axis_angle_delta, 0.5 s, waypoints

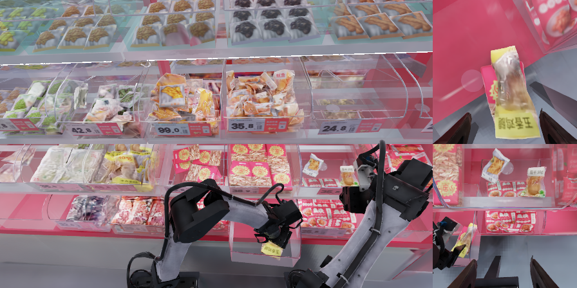R 161 -313 162, 64 -3 -77, -4 -100 0, 55. L 188 -120 -97, 31 -22 -93, -56 -83 1, 73. Camera -240 34 750, 74 5 -67, 2 -100 -6

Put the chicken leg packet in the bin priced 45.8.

right position: 0.0 0.0 0.0
left position: 0.1 -1.7 -4.1; rotation: -0.50 -0.86 -0.09 2.8; gripper: 7.4
